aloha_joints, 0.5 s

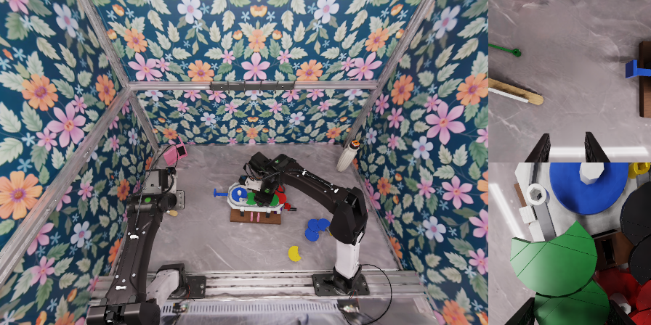R joints 43 112 104 -72 -3 -24, 296 -20 142, 6 15 -99, 92 -38 0, 59. L joints 4 58 60 -58 4 2, 262 312 208, 55 -1 -84, 0 -100 2, 31. Camera -119 62 883, 64 -1 -77, -1 -100 0
[0.077, 1.012, 1.050, -1.006, 0.066, 0.040, 0.33, 0.748, 1.953, 1.809, -1.257, -0.051, -0.418, 0.63]

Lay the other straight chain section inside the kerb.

[0.077, 1.016, 1.054, -0.980, 0.058, 0.044, 0.34, 0.740, 1.933, 1.743, -1.204, -0.055, -0.414, 0.56]
